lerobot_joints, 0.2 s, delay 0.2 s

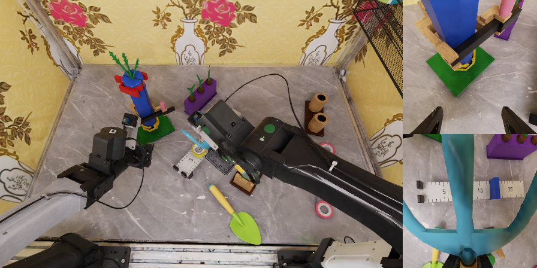R joints 50 89 79 -54 12 -4, 263 -44 194, 43 19 -88, 73 -65 22, 17. L joints -22 71 30 -1 -7 -5, 320 201 106, 74 -15 -66, -22 -97 -2, 70. Camera 10 -9 726, 49 3 -87, 2 -100 -2
{"right_j1.pos": 50.1, "right_j2.pos": 89.0, "right_j3.pos": 78.6, "right_j4.pos": -54.4, "right_j5.pos": 12.0, "right_j6.pos": -3.5, "right_grip.pos": 19, "left_j1.pos": -22.1, "left_j2.pos": 70.5, "left_j3.pos": 29.8, "left_j4.pos": -1.0, "left_j5.pos": -7.1, "left_j6.pos": -5.1, "left_grip.pos": 78}

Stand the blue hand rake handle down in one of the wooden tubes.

{"right_j1.pos": 38.5, "right_j2.pos": 80.4, "right_j3.pos": 72.0, "right_j4.pos": -43.1, "right_j5.pos": 8.9, "right_j6.pos": -9.8, "right_grip.pos": 0, "left_j1.pos": -28.8, "left_j2.pos": 75.0, "left_j3.pos": 39.5, "left_j4.pos": -16.2, "left_j5.pos": -5.1, "left_j6.pos": -3.5, "left_grip.pos": 77}
